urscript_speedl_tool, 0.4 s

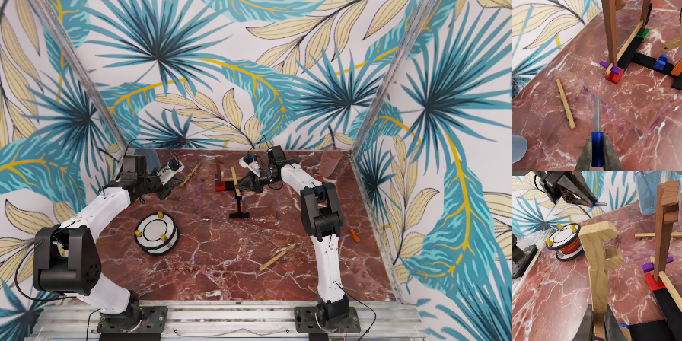R -51 768 543, -94 32 -12, -1 33 94, 11. L -281 737 535, 50 64 59, 62 21 -76, 10. Camera 911, 2 78 63, 100 -2 0

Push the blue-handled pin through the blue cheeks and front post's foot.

speedl(in_tool([-0.017, 0.007, 0.005, 0.00, -0.01, 0.00]), a=5) # right
rq_move(255) # right
speedl(in_tool([-0.011, 0.078, 0.109, -0.25, 0.09, 0.37]), a=5) # left
rq_move(255) # left
